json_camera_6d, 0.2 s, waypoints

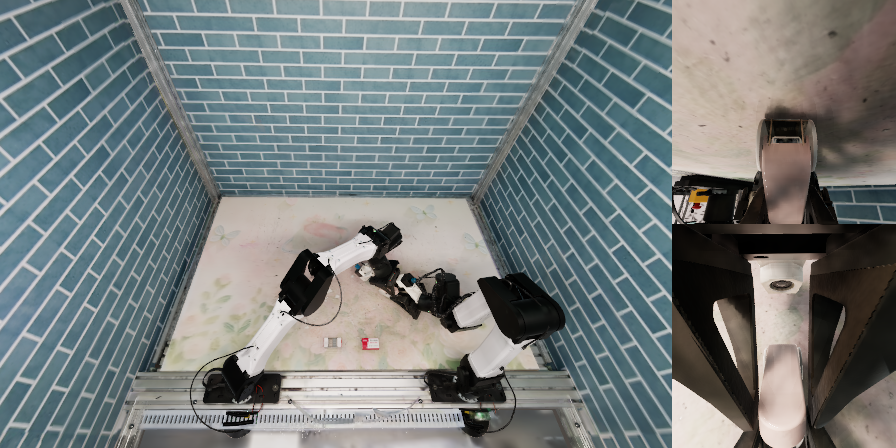R 199 239 930, -76 -5 65, 52 -64 56, 26. L 189 216 913, 45 77 46, 52 -64 56, 27. Camera 884, 1 -63 -77
{"right": {"position": [0.199, 0.239, 0.930], "rotation": [-0.393, -0.764, -0.512, 0.522, -0.644, 0.560], "gripper": 0.026}, "left": {"position": [0.189, 0.216, 0.913], "rotation": [-0.728, 0.016, 0.686, 0.518, -0.642, 0.565], "gripper": 0.027}}

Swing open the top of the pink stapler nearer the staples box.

{"right": {"position": [0.199, 0.240, 0.930], "rotation": [-0.394, -0.763, -0.513, 0.521, -0.645, 0.559], "gripper": 0.017}, "left": {"position": [0.189, 0.214, 0.913], "rotation": [-0.727, 0.010, 0.687, 0.518, -0.648, 0.558], "gripper": 0.023}}
